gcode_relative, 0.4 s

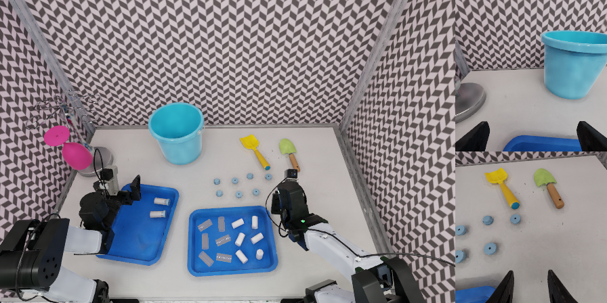R 329 -243 103, 79 -4 -61, -8 -100 -3, 36. L 379 298 136, 99 -8 -13, -8 -100 2, 93. Camera -124 -63 881, 64 1 -77, 0 -100 -1

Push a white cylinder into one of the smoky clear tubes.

T1 G91 G1 X-27.9 Y71.0 Z-0.1 A3.3 B24.1 C1.8 S35.2
